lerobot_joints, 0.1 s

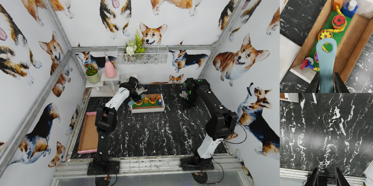R joints 4 103 101 -89 0 -6, 323 -276 185, -3 1 -100, 19 -98 -1, 28. L joints -22 123 111 -51 15 36, 466 62 143, 31 -40 -86, -87 -49 -9, 24. Camera -121 78 895, 65 -3 -76, -4 -100 0
{"right_j1.pos": 4.3, "right_j2.pos": 103.5, "right_j3.pos": 101.4, "right_j4.pos": -89.1, "right_j5.pos": -0.4, "right_j6.pos": -6.0, "right_grip.pos": 31, "left_j1.pos": -22.3, "left_j2.pos": 123.1, "left_j3.pos": 111.0, "left_j4.pos": -50.9, "left_j5.pos": 15.0, "left_j6.pos": 35.5, "left_grip.pos": 27}

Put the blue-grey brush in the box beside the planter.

{"right_j1.pos": 4.2, "right_j2.pos": 102.4, "right_j3.pos": 101.8, "right_j4.pos": -89.9, "right_j5.pos": -0.4, "right_j6.pos": -6.1, "right_grip.pos": 30, "left_j1.pos": -26.8, "left_j2.pos": 133.3, "left_j3.pos": 129.9, "left_j4.pos": -63.8, "left_j5.pos": 21.7, "left_j6.pos": 53.4, "left_grip.pos": 0}
